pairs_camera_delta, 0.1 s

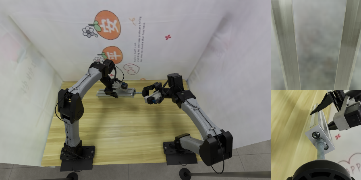R 65 16 825, -84 0 55, -21 -92 -32, 58. L -113 20 929, 43 58 69, -29 81 -50, 60. Camera 949, 1 -51 -86

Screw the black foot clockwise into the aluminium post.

R: position x=-1 y=+1 z=-3 rotation rx=-23.5 ry=-0.1 rz=+14.9 grip=-40 | L: position x=+1 y=+0 z=+0 rotation rx=+0.1 ry=+0.1 rz=-0.2 grip=-41
